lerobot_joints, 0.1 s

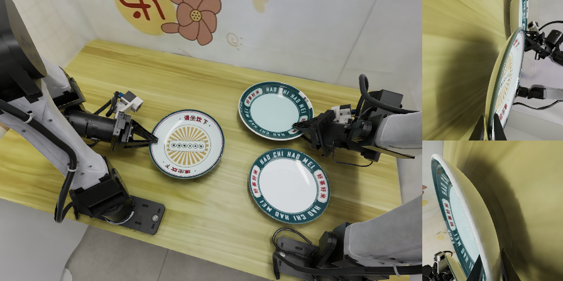R joints -7 94 34 -2 -46 37, 316 -148 27, 42 67 -61, -33 -52 -79, 18. L joints 45 102 38 -73 52 59, 167 209 54, 23 -88 -43, 2 -44 90, 10. Camera -79 -13 551, 49 14 -86, 26 -97 0
{"right_j1.pos": -7.4, "right_j2.pos": 94.5, "right_j3.pos": 33.8, "right_j4.pos": -1.8, "right_j5.pos": -45.6, "right_j6.pos": 37.3, "right_grip.pos": 20, "left_j1.pos": 44.8, "left_j2.pos": 102.5, "left_j3.pos": 37.8, "left_j4.pos": -72.6, "left_j5.pos": 51.6, "left_j6.pos": 59.3, "left_grip.pos": 10}

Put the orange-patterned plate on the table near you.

{"right_j1.pos": -7.4, "right_j2.pos": 94.5, "right_j3.pos": 33.8, "right_j4.pos": -1.8, "right_j5.pos": -45.6, "right_j6.pos": 37.3, "right_grip.pos": 0, "left_j1.pos": 44.8, "left_j2.pos": 108.3, "left_j3.pos": 34.8, "left_j4.pos": -70.3, "left_j5.pos": 48.5, "left_j6.pos": 60.7, "left_grip.pos": 0}
